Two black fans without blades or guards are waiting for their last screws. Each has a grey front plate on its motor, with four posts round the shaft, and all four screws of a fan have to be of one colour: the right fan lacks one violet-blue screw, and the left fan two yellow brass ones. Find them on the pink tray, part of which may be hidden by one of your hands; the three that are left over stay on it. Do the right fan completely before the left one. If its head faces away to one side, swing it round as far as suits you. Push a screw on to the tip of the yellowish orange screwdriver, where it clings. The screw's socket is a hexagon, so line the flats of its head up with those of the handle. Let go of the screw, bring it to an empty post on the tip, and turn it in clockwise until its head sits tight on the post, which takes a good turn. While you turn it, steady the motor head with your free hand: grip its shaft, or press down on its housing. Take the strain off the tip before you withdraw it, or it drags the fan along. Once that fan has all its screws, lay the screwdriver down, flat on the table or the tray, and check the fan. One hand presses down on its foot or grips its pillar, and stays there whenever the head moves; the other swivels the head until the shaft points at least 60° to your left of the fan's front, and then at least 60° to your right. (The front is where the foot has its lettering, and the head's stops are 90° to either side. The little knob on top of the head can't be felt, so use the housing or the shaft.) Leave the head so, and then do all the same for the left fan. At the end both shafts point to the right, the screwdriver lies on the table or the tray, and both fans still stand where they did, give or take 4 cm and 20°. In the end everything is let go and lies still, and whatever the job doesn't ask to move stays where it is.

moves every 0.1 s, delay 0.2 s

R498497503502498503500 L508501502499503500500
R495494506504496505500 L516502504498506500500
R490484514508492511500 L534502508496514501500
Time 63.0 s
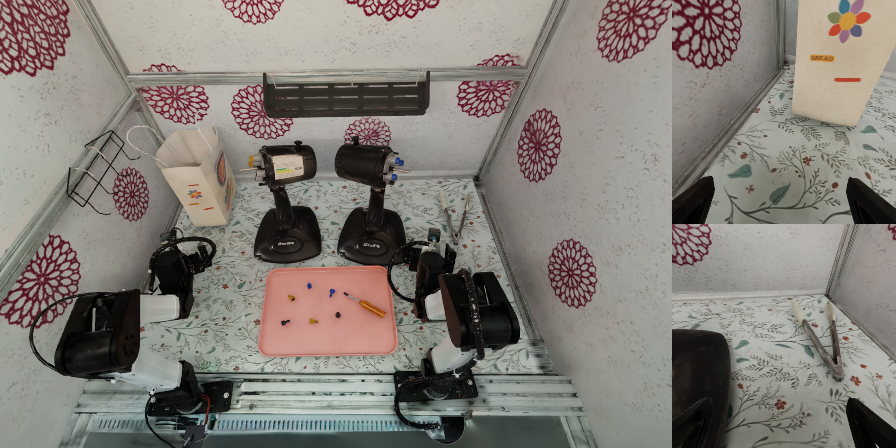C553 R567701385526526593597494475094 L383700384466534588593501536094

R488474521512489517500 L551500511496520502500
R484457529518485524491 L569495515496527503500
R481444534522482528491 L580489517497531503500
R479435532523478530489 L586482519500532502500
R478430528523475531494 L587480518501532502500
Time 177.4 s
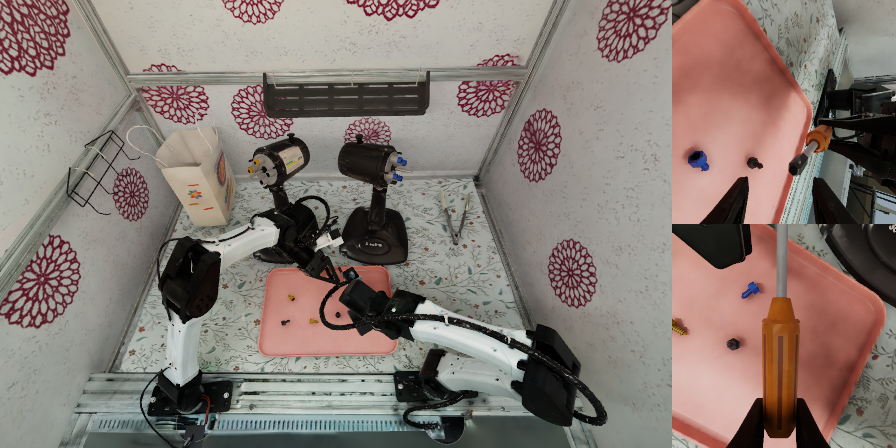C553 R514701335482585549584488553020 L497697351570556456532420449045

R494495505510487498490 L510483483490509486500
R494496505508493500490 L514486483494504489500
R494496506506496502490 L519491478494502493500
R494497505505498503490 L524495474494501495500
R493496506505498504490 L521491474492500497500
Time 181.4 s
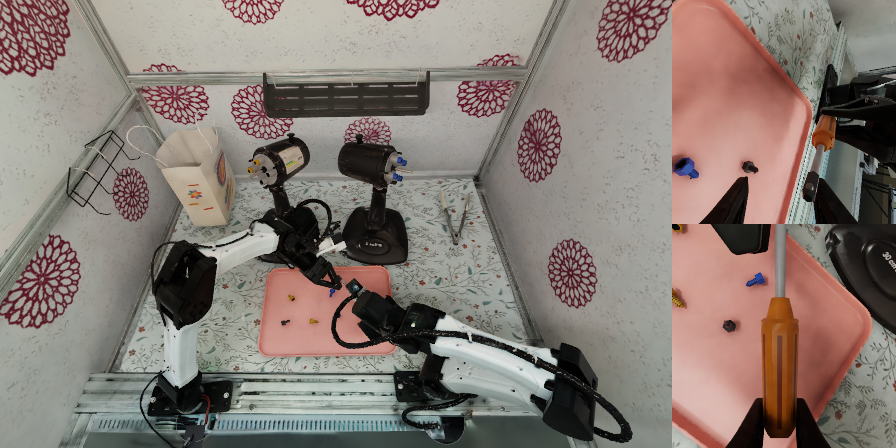C553 R519702333479582553577480561021 L498698349571561466535427442046

R504517497483525503490 L503486532514455492500
R503517497483525503490 L502482532513454485500
R504518496483525503490 L501477532512454480500
R505519495483525502490 L500472531511455474500
R506519495483526501490 L500466532510455469500
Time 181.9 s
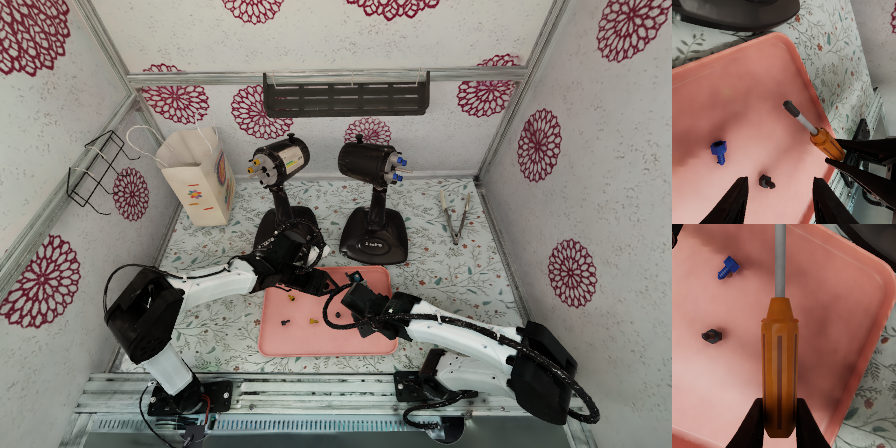C553 R517709335488590543591492541021 L496702349575565508561435455046

R507519494484525500490 L498465528508457466500
R508519493485524500490 L496463524506459463500
R511516491487519499490 L495467519503467468500
R512514491488516497490 L494471516501474473500
R513510490490511496490 L495475518501482480500
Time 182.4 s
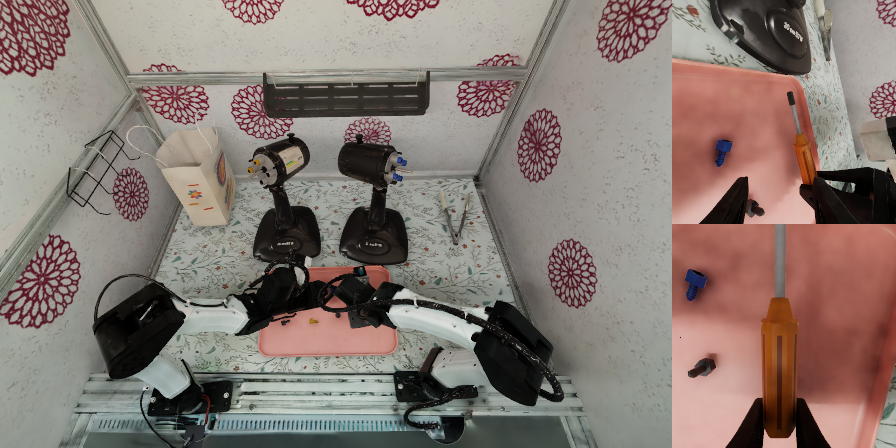C553 R515715337493594534599503514021 L495703348577544546557420482046

R513508489491507495490 L495480518502487487500
R514507488491505495490 L495484517503491491500
R515507488491504494490 L496488515503493494500
R515507488492504494490 L496491513503494495500
R515507487492503494490 L495492512502494496500
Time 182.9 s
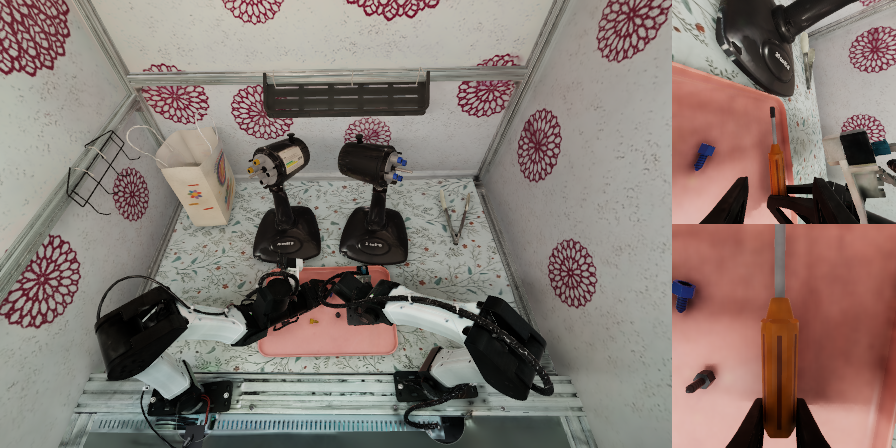C553 R514715338493594533600505507021 L494699350576535554548413489046

R515507487492502494490 L496494510502495497500
R514506488493502494490 L497496507501497498500
R512505490494501494490 L497498505
R508503493496500496490 L498500504
R505501496498500498490 L498501502
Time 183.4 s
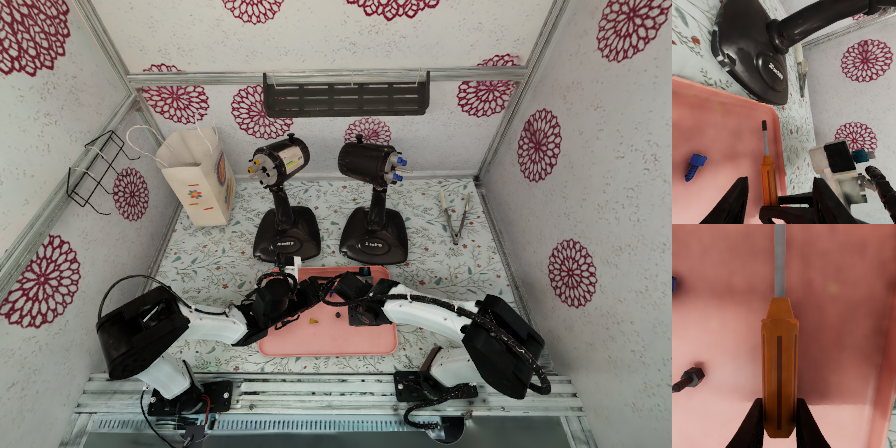C553 R516717336496596528600503504021 L494696352575531558545411489046

R503500498
hold
hold
hold
hold
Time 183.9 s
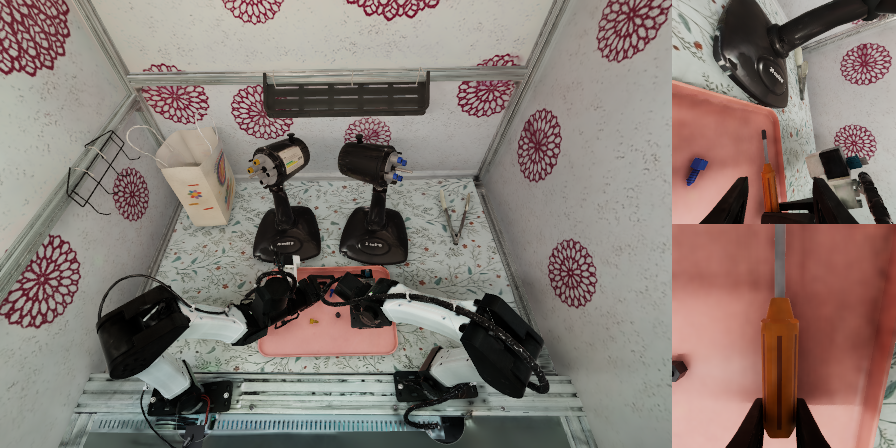C553 R518717334499597525600500504021 L494696352575530559545411489046

R499501502
R498503503502499501490
R498507503
R499510502
R502513500501499499490
R504514498
R504512499499499497490
R503510499
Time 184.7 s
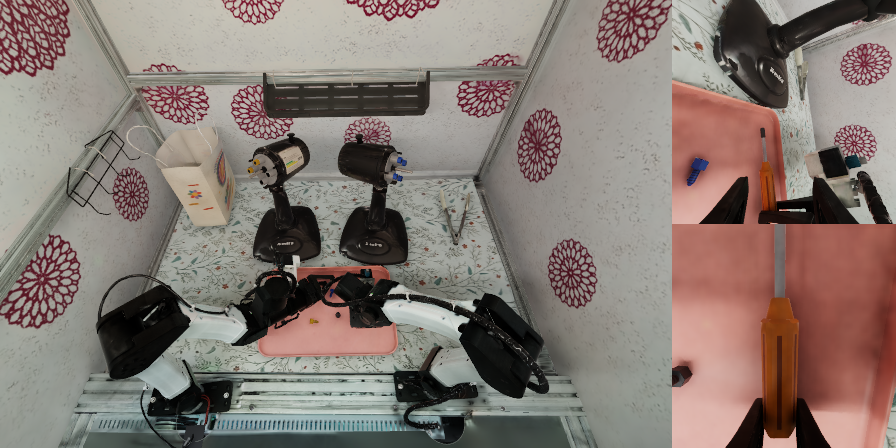C553 R517718335497596527600502504021 L494696352575530559545411489046

R503508499500498498519
R503506499500499498519
R503506499500499498516
R504506499
R504506499
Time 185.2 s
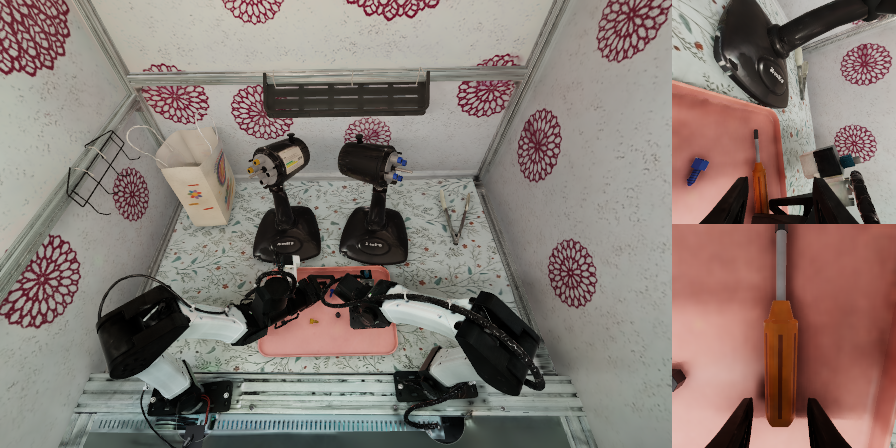C553 R517719335498596526600501504038 L494696352575530559545411489046

R503505499
R501501507503499499500
R499498516506500500500
R498496524508500501500
R498496529509500501500
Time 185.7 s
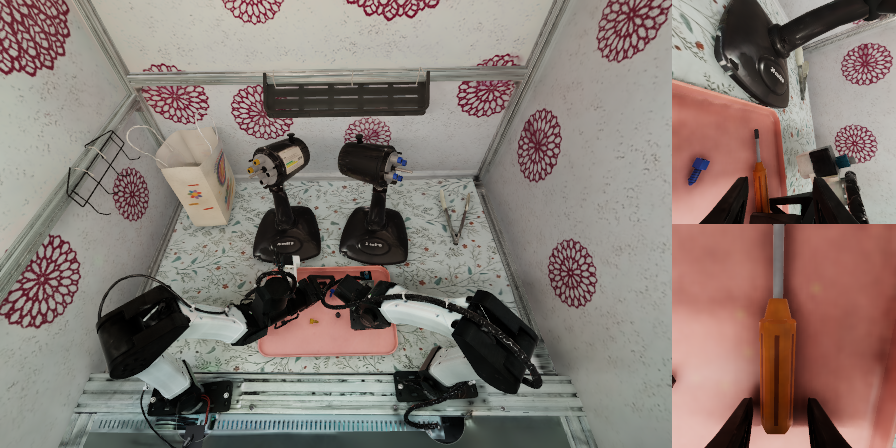C553 R518721336499596527600500505038 L493696352575531559545411489046

R497496529509500501500
R496496528509499501500
R496496525508499501500
R496497522507499501500
R496496516505499501500
